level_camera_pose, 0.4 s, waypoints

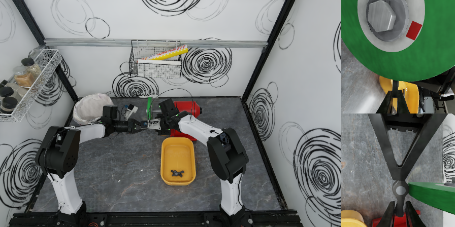R -70 745 538, -53 76 37, -7 -48 88, 17. L -125 741 531, 94 30 16, 34 -84 -42, 8. Camera 883, 1 76 64, 100 -1 0
R482686385447576537493452588017 L469685383594530516534416458008

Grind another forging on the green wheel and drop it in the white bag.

R482682379445569547493440580000 L469680376594528522535423446000
